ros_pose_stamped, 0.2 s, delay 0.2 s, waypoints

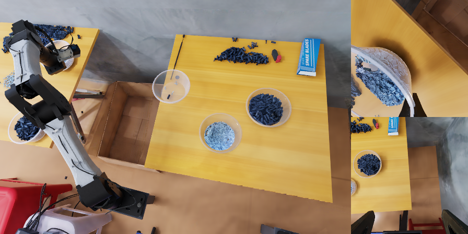R 269 -347 811, 47 0 -88, -2 -100 -1, 92. L 437 701 535, 25 24 -94, -69 -63 -35, 5. Camera 65 20 1221, 33 20 -92, 24 -96 -12
right_pose: {position: {x: 0.2691, y: -0.3474, z: 0.8110}, orientation: {x: -0.971, y: 0.009, z: -0.241, w: 0.003}}
right_gripper: {position: 0.0922}
left_pose: {position: {x: 0.4369, y: 0.7008, z: 0.5352}, orientation: {x: -0.901, y: 0.398, z: -0.067, w: 0.162}}
left_gripper: {position: 0.0051}

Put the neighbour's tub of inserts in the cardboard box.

right_pose: {position: {x: 0.2692, y: -0.3474, z: 0.8110}, orientation: {x: -0.971, y: 0.009, z: -0.241, w: 0.003}}
left_pose: {position: {x: 0.4329, y: 0.6956, z: 0.5758}, orientation: {x: -0.898, y: 0.396, z: -0.076, w: 0.178}}
left_gripper: {position: 0.0000}
